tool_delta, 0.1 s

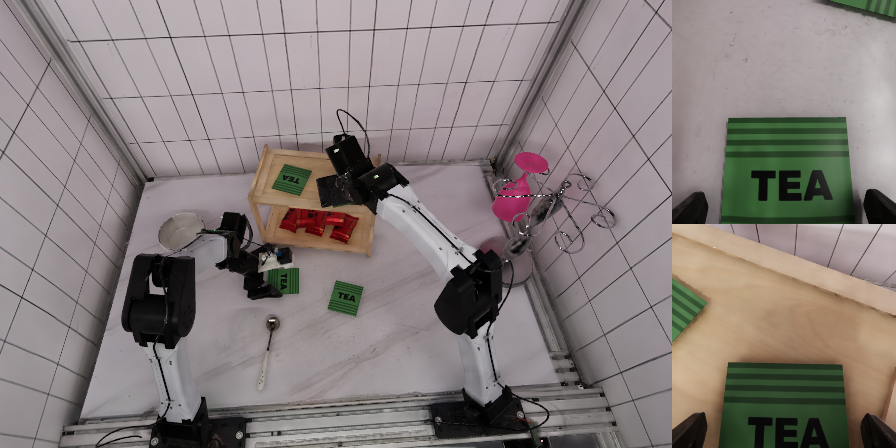R 14 713 591, -18 75 64, 96 0 26, 91. L -161 930 454, 61 79 3, 6 -1 -100, 91. Camera 948, 0 83 56, 100 1 0

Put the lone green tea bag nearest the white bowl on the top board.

R501499507499501501501 L489500515500500500501
